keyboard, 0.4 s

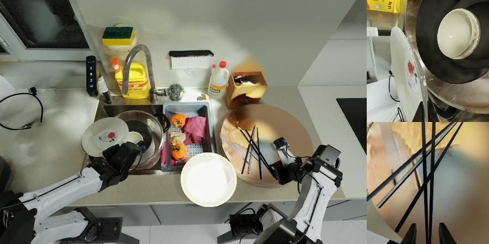R 352 742 286, -21 84 50, 92 0 39, 28. L -263 768 361, -35 59 73, 35 80 -48, 6. Camera 1059, 1 84 54, 100 -1 0

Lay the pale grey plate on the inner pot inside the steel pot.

L> d56 f34 w13 k1 e10 x6
